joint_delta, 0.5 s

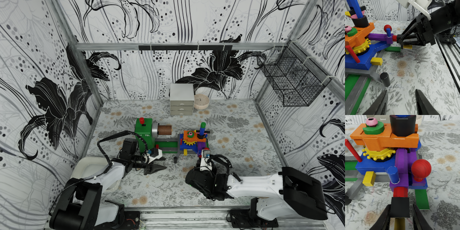R joints 70 82 35 -14 53 57, 225 -89 96, 86 -1 -51, -3 -100 -4, 32. L joints -14 75 27 -1 64 44, 214 100 120, 8 -93 -36, -100 -8 0, 38. Camera -125 60 884, 64 -1 -77, -1 -100 0

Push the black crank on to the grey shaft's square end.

R542477519408520563499 L500500500500500500499
